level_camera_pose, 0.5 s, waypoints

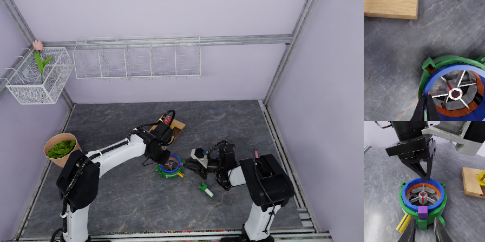R 20 816 420, -94 25 23, 24 -1 97, 25. L -97 827 452, 10 96 25, 89 3 -46, 6. Camera 888, 0 78 63, 100 1 0
R505704355406525523524499597025 L476707363510596525589503454006

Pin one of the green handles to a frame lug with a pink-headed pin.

R536700360430542558566507575026 L477706364516596523575503434000
